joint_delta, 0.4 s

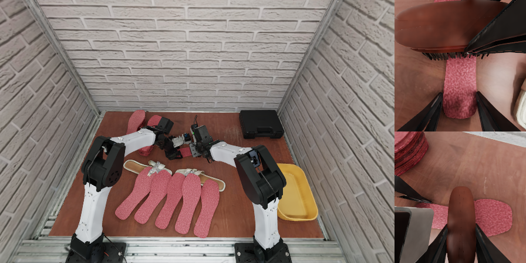R joints 30 117 74 -7 4 6, 454 -59 52, 58 25 -77, 38 -92 -2, 43. L joints -25 132 97 -33 20 44, 443 34 15, 16 -46 -87, -95 -30 -2, 56. Camera -52 -57 802, 63 -1 -78, 0 -100 1

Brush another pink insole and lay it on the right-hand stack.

R501517493508523490486 L500500500500500499489
